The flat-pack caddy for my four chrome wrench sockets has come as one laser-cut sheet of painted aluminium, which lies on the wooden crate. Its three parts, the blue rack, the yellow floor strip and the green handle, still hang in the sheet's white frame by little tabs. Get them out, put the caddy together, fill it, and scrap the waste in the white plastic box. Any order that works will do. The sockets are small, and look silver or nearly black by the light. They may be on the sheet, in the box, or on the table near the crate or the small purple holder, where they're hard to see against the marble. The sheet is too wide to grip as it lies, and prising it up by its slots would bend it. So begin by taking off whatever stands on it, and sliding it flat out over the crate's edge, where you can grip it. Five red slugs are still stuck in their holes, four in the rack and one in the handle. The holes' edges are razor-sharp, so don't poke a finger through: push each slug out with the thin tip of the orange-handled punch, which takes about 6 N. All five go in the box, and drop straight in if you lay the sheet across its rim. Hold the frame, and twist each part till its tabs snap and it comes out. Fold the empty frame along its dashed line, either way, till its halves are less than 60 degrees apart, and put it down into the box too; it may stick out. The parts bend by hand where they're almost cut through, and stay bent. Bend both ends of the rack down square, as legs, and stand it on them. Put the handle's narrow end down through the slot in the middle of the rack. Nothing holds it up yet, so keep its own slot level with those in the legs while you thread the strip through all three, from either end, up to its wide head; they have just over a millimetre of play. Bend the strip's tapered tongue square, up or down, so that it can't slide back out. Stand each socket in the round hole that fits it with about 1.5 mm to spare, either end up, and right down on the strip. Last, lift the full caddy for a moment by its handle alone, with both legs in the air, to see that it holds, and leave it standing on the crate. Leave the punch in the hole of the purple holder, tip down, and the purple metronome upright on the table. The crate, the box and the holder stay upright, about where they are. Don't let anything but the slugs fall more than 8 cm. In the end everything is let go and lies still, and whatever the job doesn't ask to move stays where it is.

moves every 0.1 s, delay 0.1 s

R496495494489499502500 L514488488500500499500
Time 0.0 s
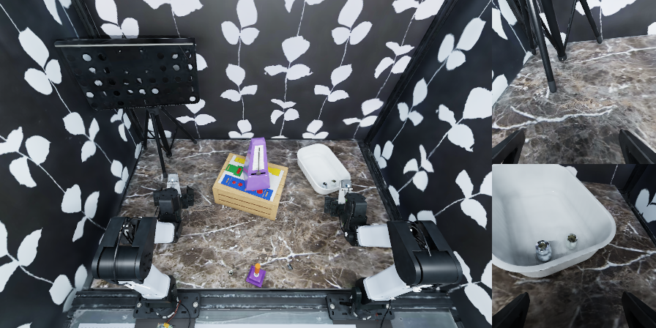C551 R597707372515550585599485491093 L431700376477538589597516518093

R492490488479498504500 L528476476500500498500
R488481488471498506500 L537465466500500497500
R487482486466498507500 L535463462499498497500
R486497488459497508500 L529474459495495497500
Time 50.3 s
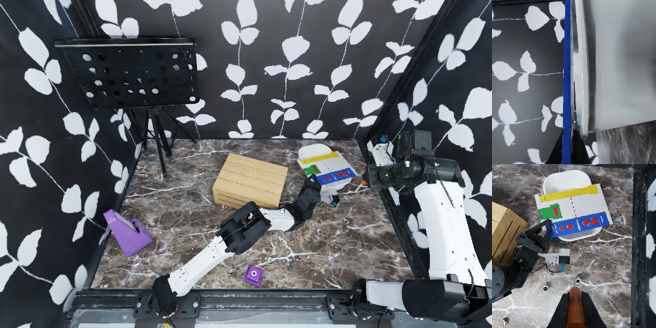C551 R599650357494584554600502508014 L572699392536506593492600497004

R556502533495520500490 L499503499503498498497
R531514538496514500490 L500501499
R506527542496508500490
R486536546496504501490
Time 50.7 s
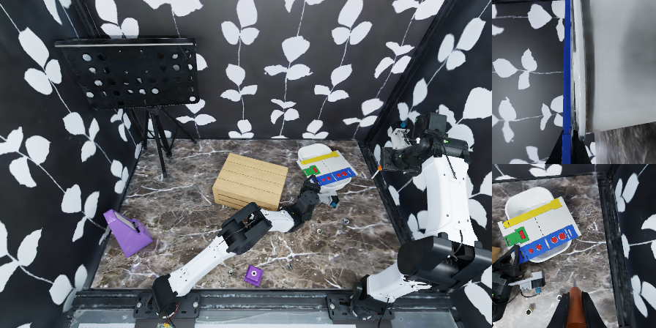C551 R614649369505584554600500491014 L572700392536504593495600498004

R481535553498503501490
R486535555499504500490
R489533555501504500490
R495537547501504499490
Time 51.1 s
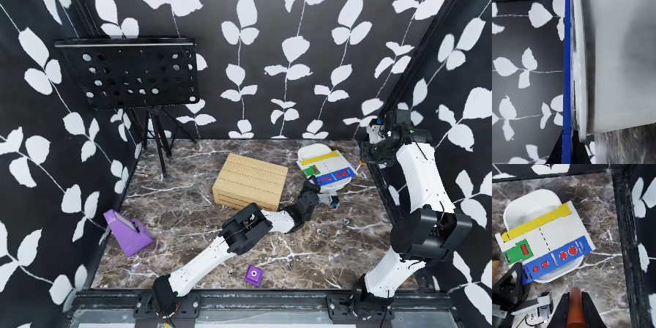C551 R607662387503586550600501491014 L572700392535503594496600499004

R501541541501504499490
R504530525500503499490
R504519513
R501511504
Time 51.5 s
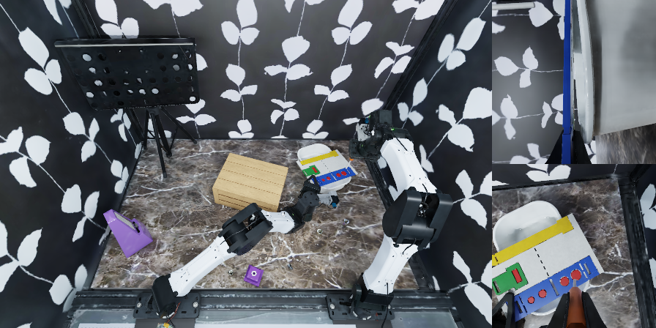C551 R606671398504586551599501490014 L572700392534502594495600499004

R501509500
R501509499
R500510498
R500510498
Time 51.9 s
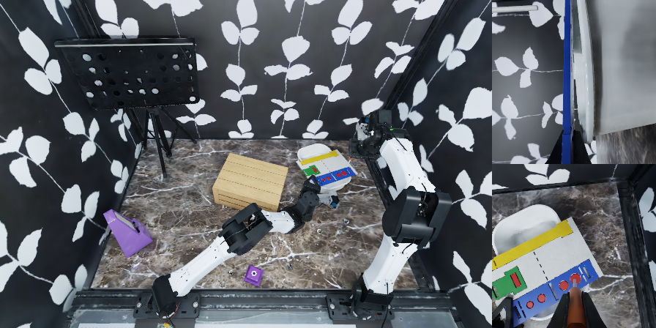C551 R607671400505585552599501489014 L572700392534502594495600500004

R500510498
R499509498
R499507498
R499504499
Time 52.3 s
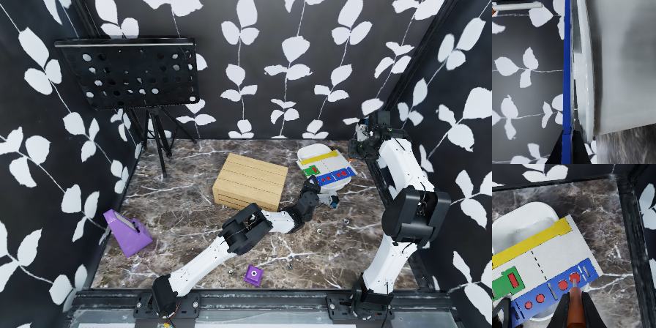C551 R607673399506586551599501488014 L572700392534502594495600500004

hold
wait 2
R501510500
R502520500
R501532496
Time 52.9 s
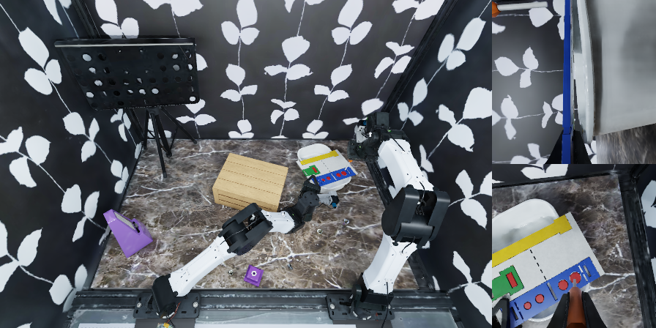C551 R607676399505587549599501488014 L572700392534502594495600500004

R501534495
R501522496504500500490
R501500500506500500490
R501484501506500500490
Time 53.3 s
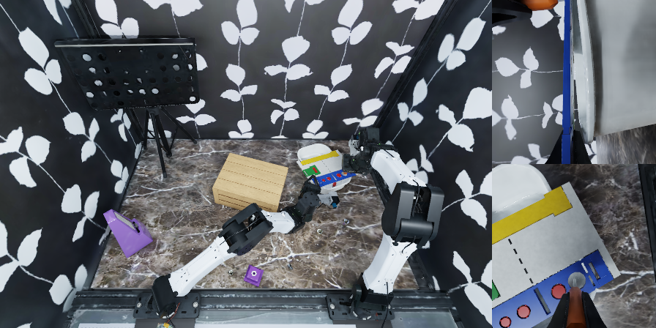C551 R607692396505589546599501488014 L572700392535502594495600500004

R502455506506500500490
R502432510506500500490
R502428510506500500490
R501446503503500500490
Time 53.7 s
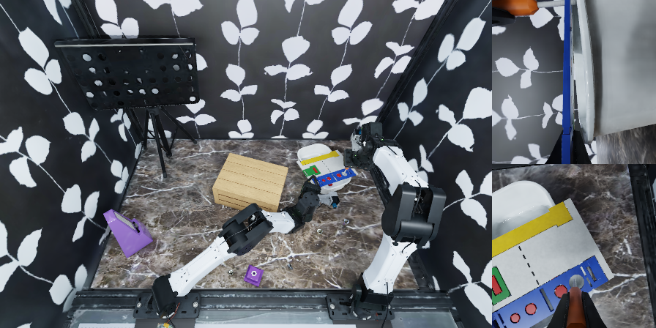C551 R607681400506586551599500488014 L572700392535502594495600500004

R488492486496500501490
R476516478494500501490
R476517481496500501490
R485499489
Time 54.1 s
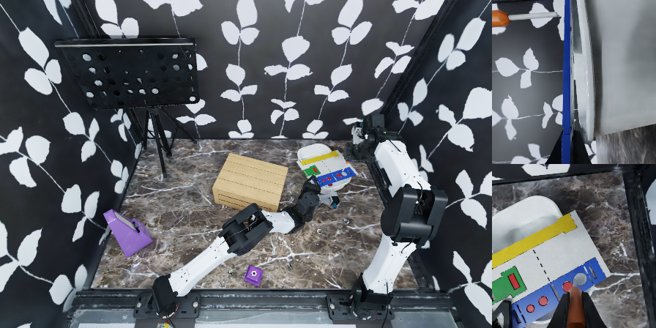C551 R603678398506587549599500489014 L572700392535502594495600500004

R496487496504501501490
R500491498503501501490
R500496497503501501490
R500510493
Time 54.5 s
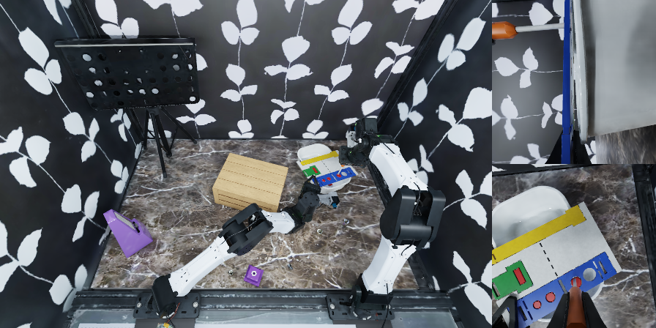C551 R600680397505587549599500489014 L572700392535502594495600499004

R500524489
R500527489
R501512496
R501492502504500500490
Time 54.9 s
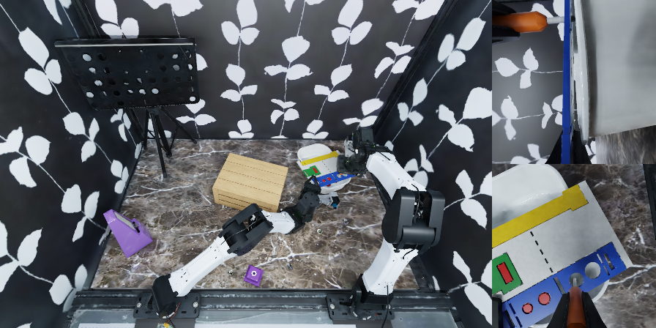C551 R600689394506588547599500488014 L573700392535502594495600500004

R501464506504500500490
R501440511504500500490
R502436510504500501490
R501452503
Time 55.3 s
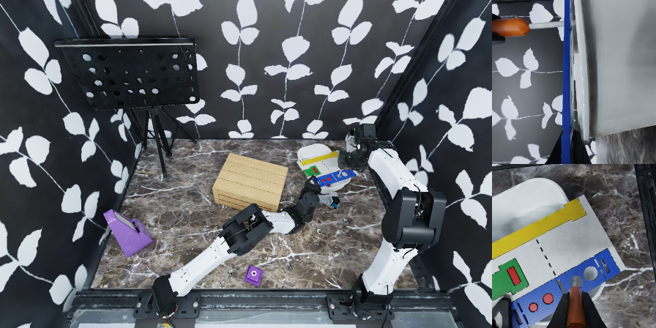C551 R600683396506587549599500488014 L573700392535502594495600500004

R488488487496500501490
R475507480494500501490
R466512479496499501490
R463507478
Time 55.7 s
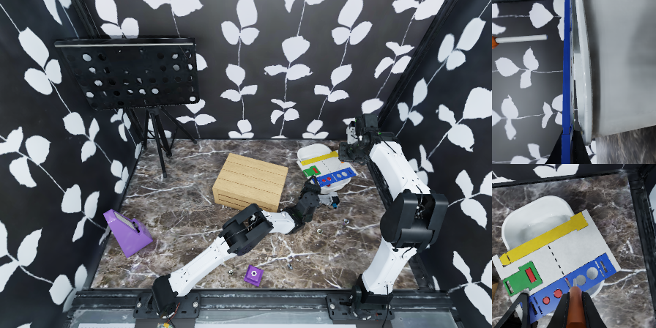C551 R598674397506586551599500488014 L573700392535502594495600500004

R479491486504502500490
R491487492504502501490
R501488497504503501490
R504488498504502501490
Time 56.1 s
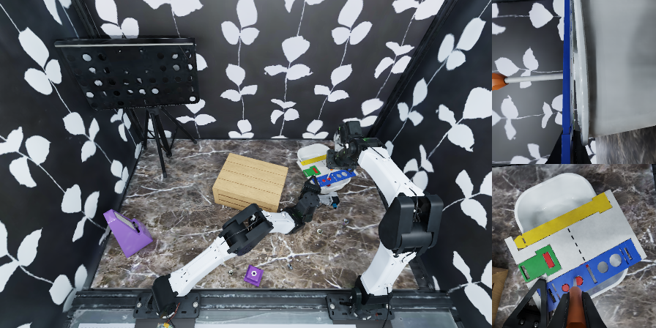C551 R587679392505588548600500491014 L573700392535502594495600500004

R504492498504502500490
R504496499503501500490
R503510495503501500490
R502524491
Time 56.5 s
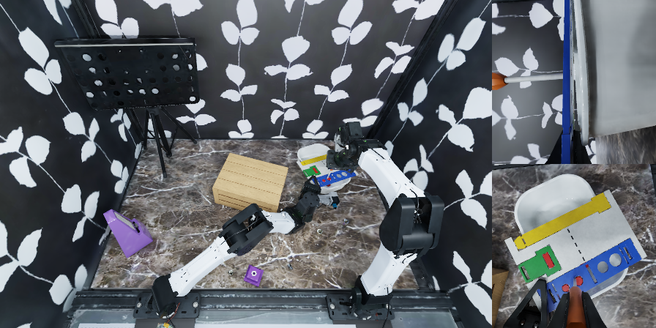C551 R587679392505587549599500490014 L573700392535502594495600500004

R502528491
R503527494
R503527496495501499490
R504504501493501499490
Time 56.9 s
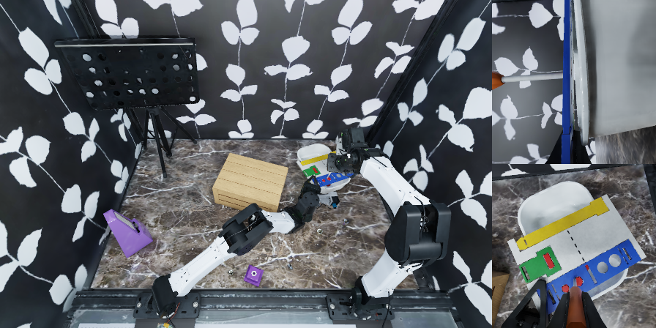C551 R588679390504583556599502489014 L572700392535502594495600499004

R504480503492501499490
R505474502493501499490
R503469498496500500490
R498481489
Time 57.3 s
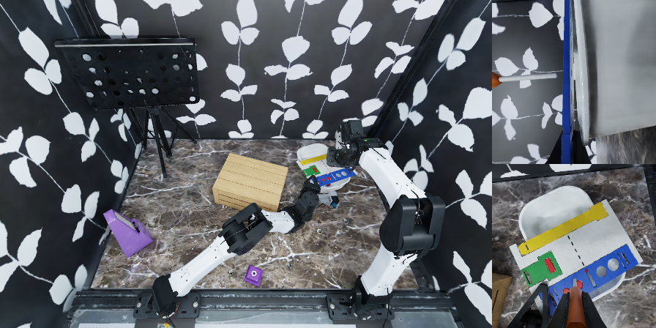C551 R587676394505585553599501489014 L572700392535502594495600500004

R495493488
R493500489
R492500491
R493498491
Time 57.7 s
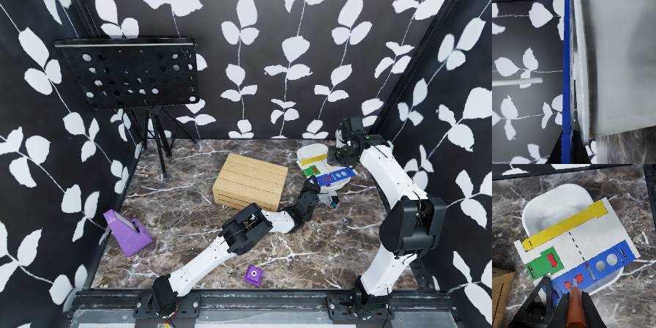C551 R586674392505586550599501489014 L572700392535502594495600500004

R494496492
R495493493
R495491495503501500490
R497487497504501500490
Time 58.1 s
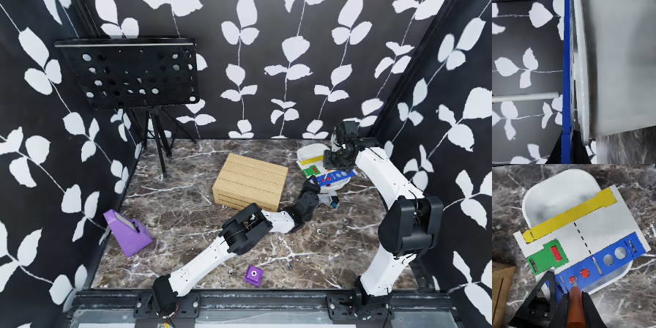C551 R583678390505588547599500489014 L572700392535502594495600500004

R500484498505501500490
R502483499505501500490
R502483499505501500490
R502483499505501500490
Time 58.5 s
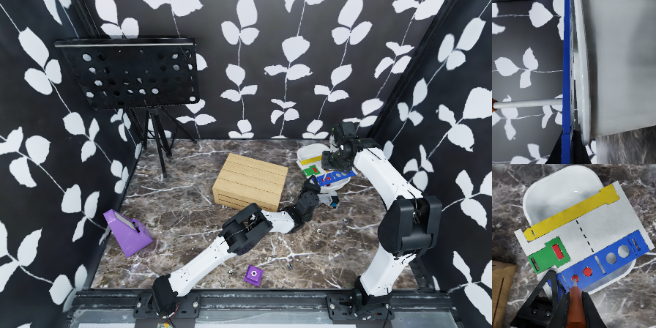C551 R582678389505588547599500489014 L572700392535502594495600500004

R502483499505501500490
R502484499505501500490
R501489499503501500490
R501496500
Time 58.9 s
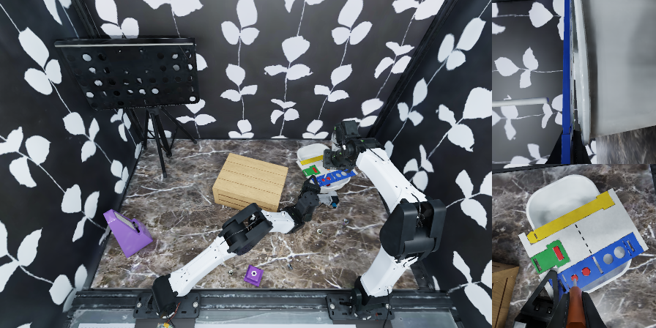C551 R583674389505586550599501488014 L572700392535502594495600500004

hold
R500503500
R500503500
R500503500
R500503500
R500503500
R500502500
R500502500
R500502500
R500502500
R500502500
R500502500
R500502500
R500502500
R500502501
hold
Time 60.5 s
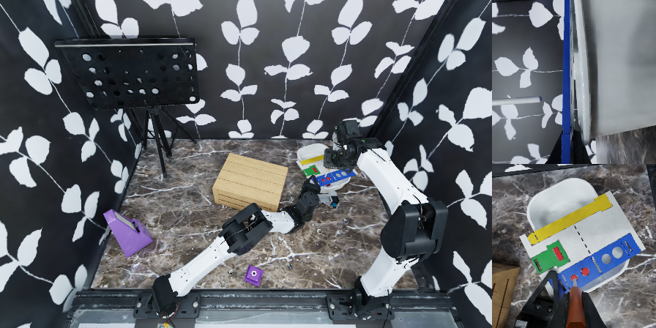C551 R583674389506586551599501488014 L572700392535502594495600500004

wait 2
R500498501
R500498501
R499504501
R498511501
R499526497
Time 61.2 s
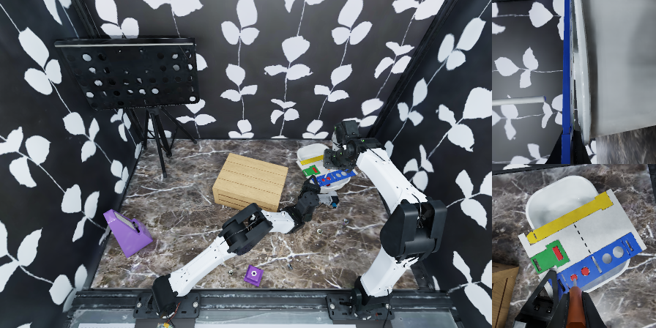C551 R583675389506586550599500488014 L572700392535502594495600500004

R499539492
R499531492
R498515495504499500490
R499505495504500500490
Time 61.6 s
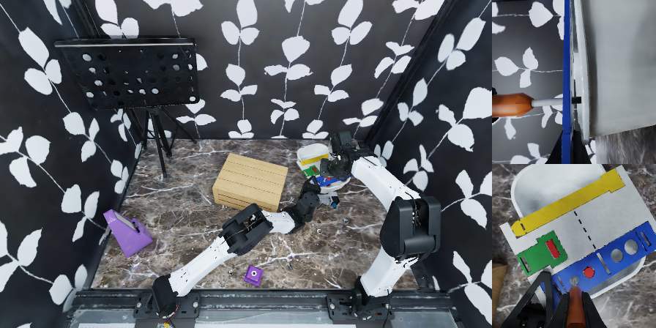C551 R583687387506588547599500488014 L572700392534502594495600500004

R499500495504500500490 L502500499
R499496496503500500490 L502500499
R499470502
R499446508
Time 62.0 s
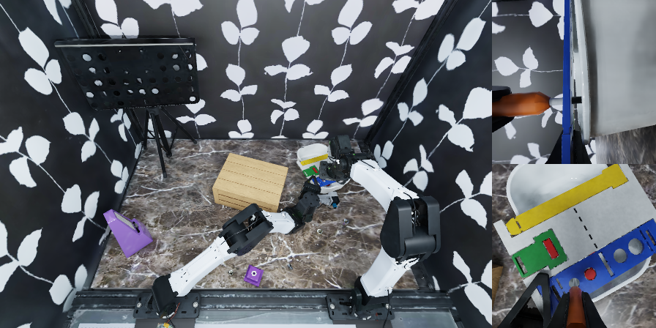C551 R583689387506587548599500488014 L572700392534502594495600500004

R499438507
R500452501
R513493498496499500490
R524522498493499499490
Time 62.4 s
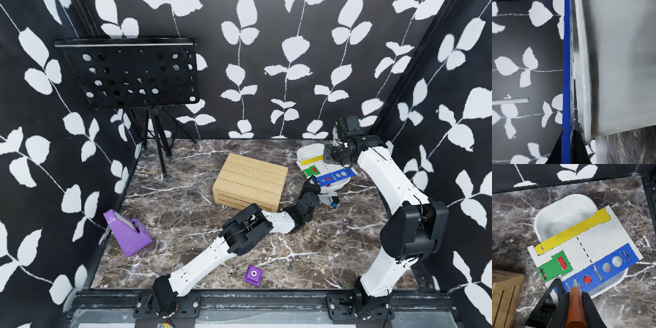C551 R582669392505583556599502488014 L572700392534502594495600500004

R522529500494499499490
R514524500496498499490
R501512501499497500490
R497509502501497501490
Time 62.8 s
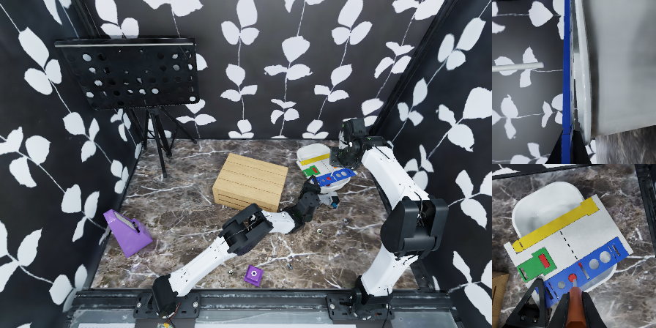C551 R590674391508586550599500485014 L572700392534502594495600500004

R497512502500497501490
R498527497500497501490
R498537493
R497533492
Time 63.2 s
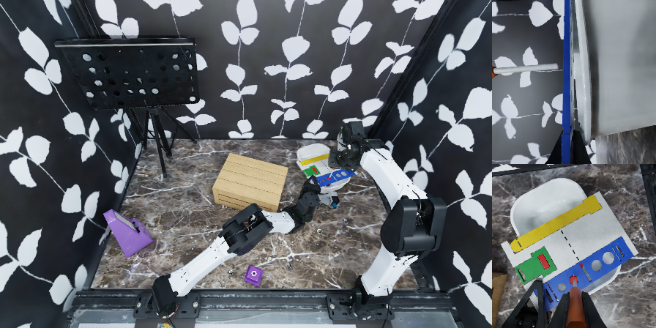C551 R589680391507587549599500486014 L572700392534502594495600500004

R497517495503497500490
R498505497504498500490
R499499497504498500490
R499495497504498500490
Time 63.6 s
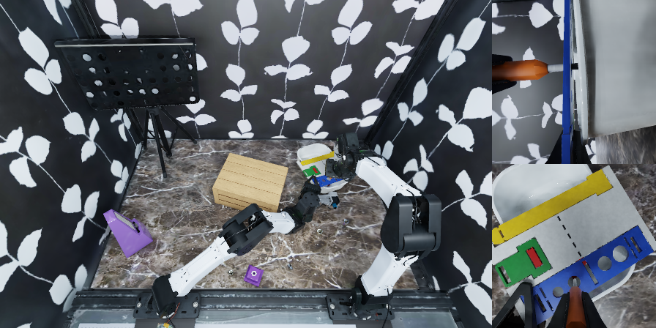C551 R589689389507588548599500486014 L572700392535502594495600500004

R498468503503498500490
R498444509503498500490
R498436508503498500490
R499451501
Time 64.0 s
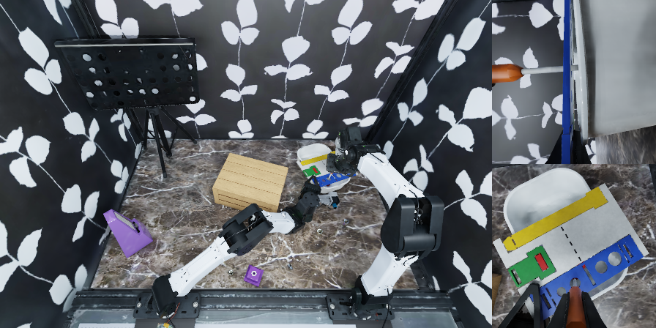C551 R589679392506585552599501486014 L572700392534502594495600500004

R488489501495498500490
R477512507492498499490
R476519510494498499490
R474518514496499500490
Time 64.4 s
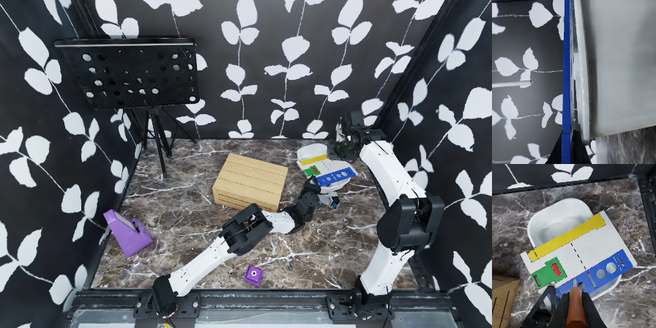C551 R584670396505585553599501489014 L572700392534502594495600500004

R475511518
R479503519
R488503511
R496504502
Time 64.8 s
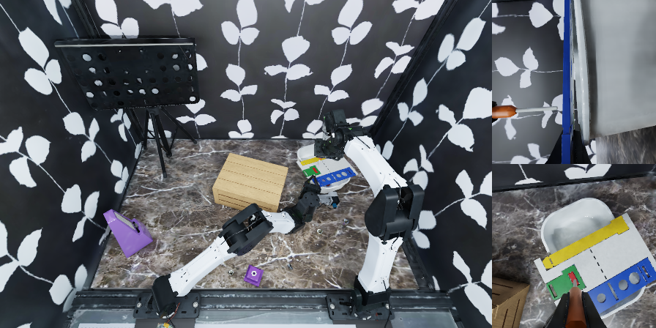C551 R576674402504586551599501490014 L572700392534502594495600500004

R502502500
R502501500
R502505500
R502509500
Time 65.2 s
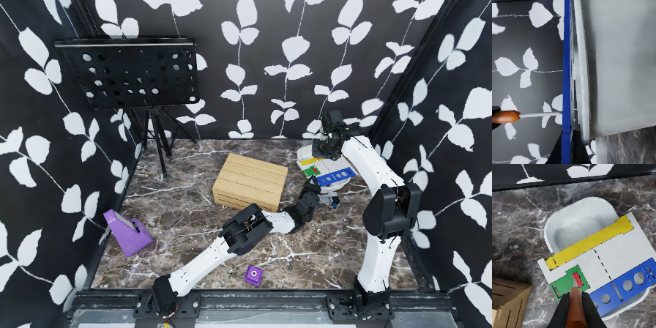C551 R575675402505586551599501490014 L572700392534502594495600500004

R502523496
R501537491
R501529492
R500512496504501500490
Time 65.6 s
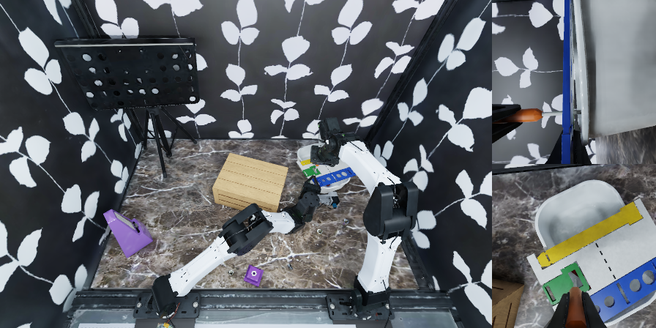C551 R576686400506588546599499489014 L572700392534502594495600499004

R499496501507500502490
R499492500506500501490
R499489500506500501490
R499462507506500501490
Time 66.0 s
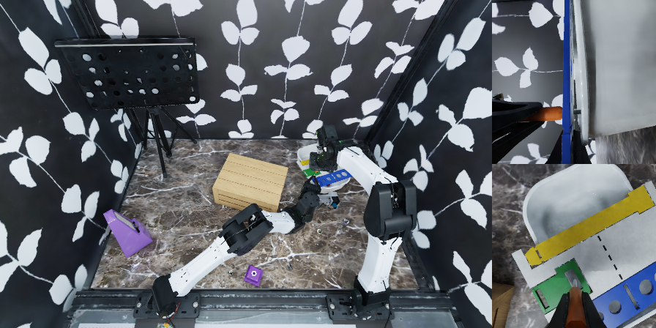C551 R576691399507588546599499488014 L572700392534502594495600499004

R499439511505500501490
R500432511505500501490
R501448503
R502490489493500499490
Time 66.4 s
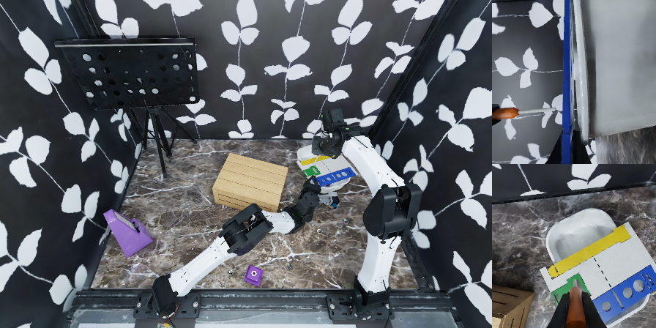C551 R575670405505582557599502489014 L572700392534502594495600500004

R502512487490500498490
R502517490492500499490
R502511494495500499490
R501505497
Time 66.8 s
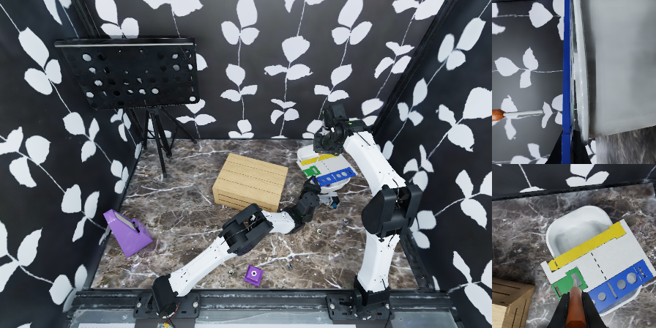C551 R575669403506585552599501489014 L572700392534502594495600500004

R501505498
R501504499
R501503500
R500502500
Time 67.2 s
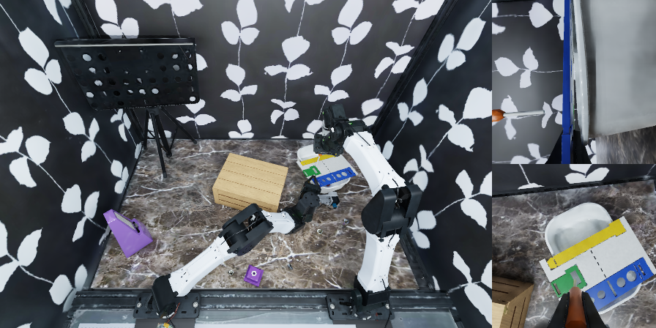C551 R576669402506586551599500489014 L572700392534502594495600500004

R500502500
hold
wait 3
R514485490 L500497500
R528470481 L500493500
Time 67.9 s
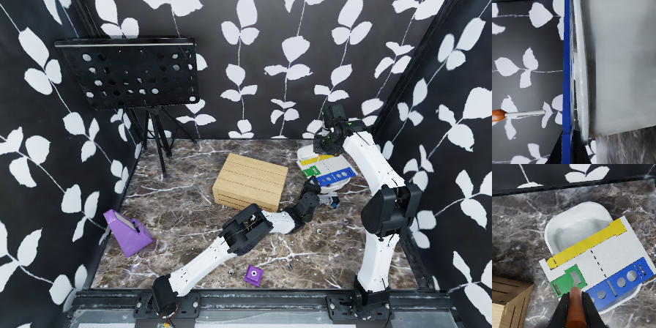C551 R576670402506586550599500489014 L572700392534502594495600500004

R540455472 L500487500
R546438466503499501490 L500482500
R544433458506498501490 L500472500
R541439451506496501490 L500463500
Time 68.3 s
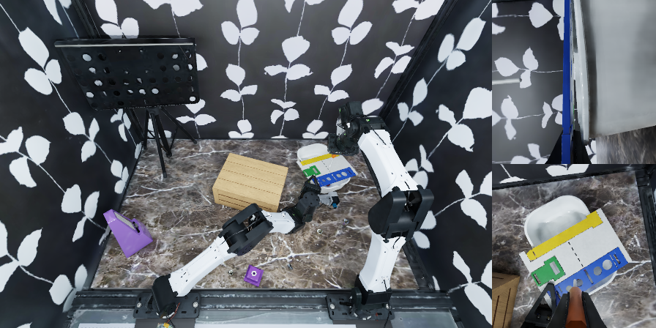C551 R587666398508589546599499485014 L572700392534502594495600499004

R539453444503495501490 L499452499
R539466443501495501490 L498443499501500497497
R538474443499495501490 L494434497502500495497
R537475444500494501490 L491425495503500492497
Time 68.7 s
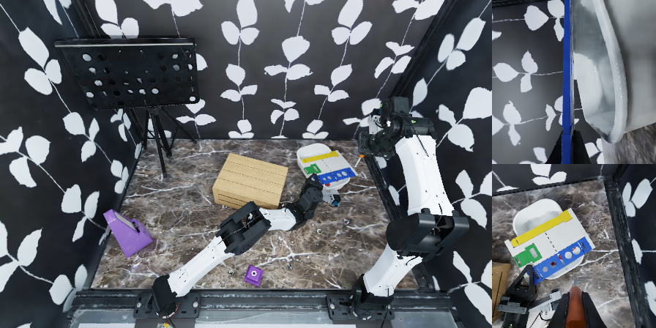C551 R605649382509586550599500483014 L572696392534508594486599496004

R533474443501493500490 L488417493504500489497
R529474440501491500490 L488411493505500487497
R504481437501484501490 L487412493505500486497
R481489436501478501490 L487416493505500486497
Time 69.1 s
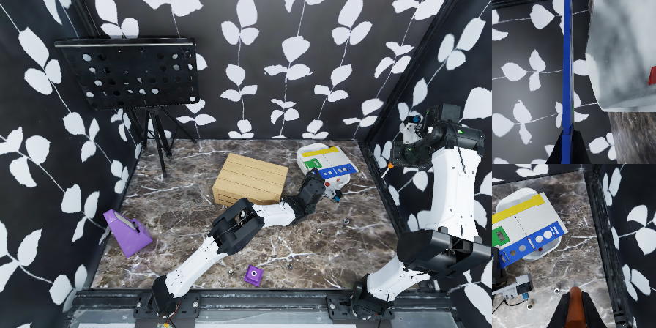C551 R621643365509586549598500483014 L570683390534510593483598495004

R452499444502473502490 L484419491504500487497
R436504455503471502490 L481421490504500488497
R430508464504471502490 L469433487503502488497
R430511469504472502490 L458443485503503487497
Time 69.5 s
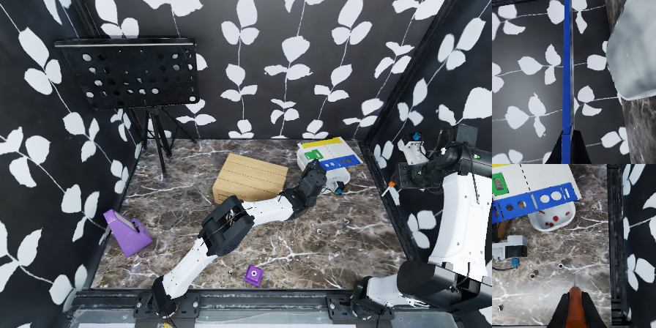C551 R610644347497587549600501504014 L566668388535510593483599496004

R433512471504474502490 L450454483504505487497
R435510473505476502490 L447457488505505485497
R436509474506477502490 L447455490506505482497
R439510474506479503490 L450450489507506480497
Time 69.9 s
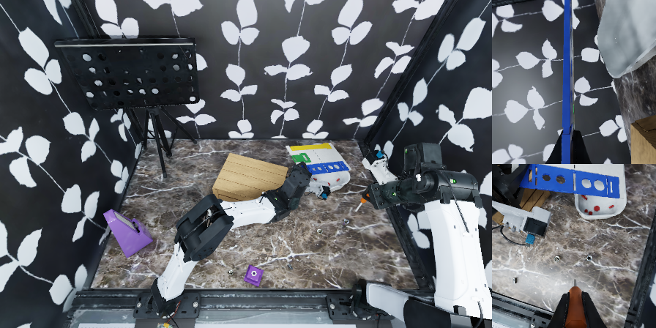C551 R587650337481587545594502535014 L551667382539516591478597492004

R441511474506481503490 L452446486508507479497
R443511475505483503490 L454443484509507478497
R443510477505485503490 L454445484509507478497
R444510479505486503490 L455448485509507479497
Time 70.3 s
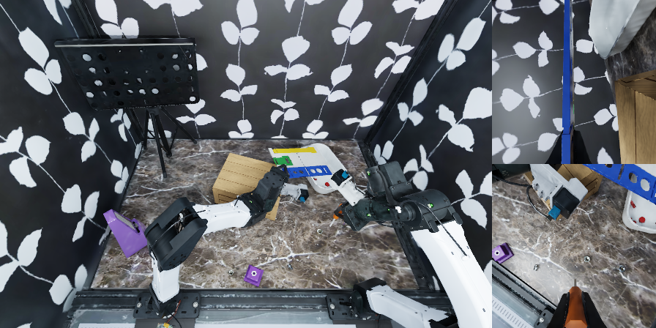C551 R566656326468587538580502561014 L534666378543518589479597491004

R444510480505487504490 L454451485509508480497
R444510481505487505490 L455454485508508481497
R443510481505487505490 L457456484508508482497
R440510482504487505490 L460457483508508482497
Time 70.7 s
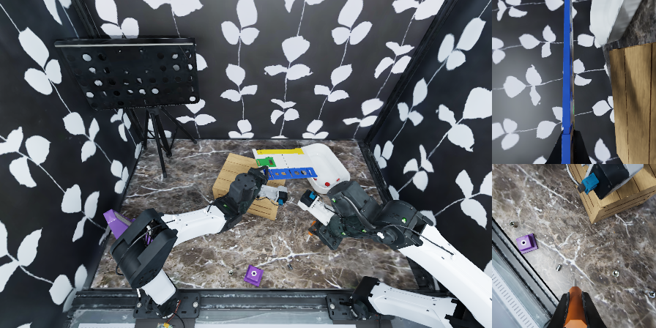C551 R547662316460587530562502578014 L517663375548516586483598491004

R438511482504486506490 L469459485508508483497
R437510482504485507490 L476463487508508484497
R436510480504484507490 L489466491507506486497
R434508479503483507490 L497469493507505487497
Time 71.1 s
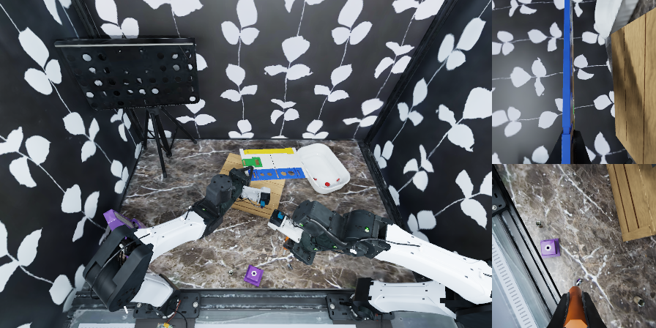C551 R528668307456587522545501589014 L505660372552513584487599493004

R440514481503484507490 L502469494507504487497
R447518484502486508490 L501470496506502488497
R464522490502491509490 L499470497506501488497
R479527495502494508490 L498470497507500488497
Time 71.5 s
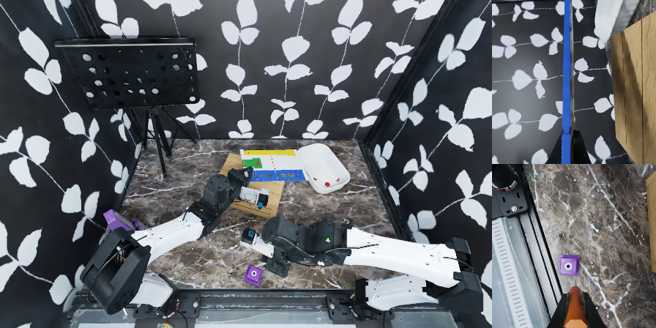C551 R512677301453587515531500595014 L506660371555513583488599493004

R488522498502496507490 L499471497507500489497
R488513499502497507490 L499474499507500490497
R487501500501497508490 L500480500506500493497
R489497499501498507490 L500486500504500495497
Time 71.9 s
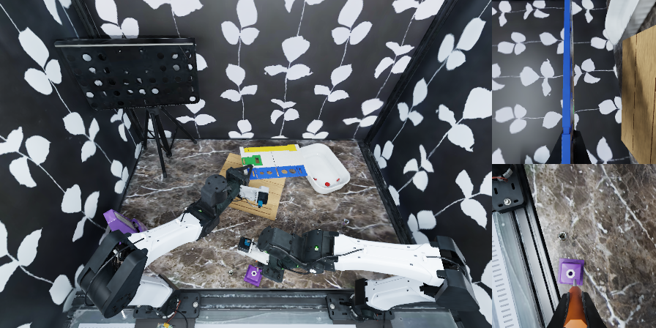C551 R511687301452586515529500596014 L506656370556507583494600495004

R492495499501498506490 L499492500503500498497
R494495498500498504490 L499497500
R495496498500498504490
R496496498500498503490 L499502501
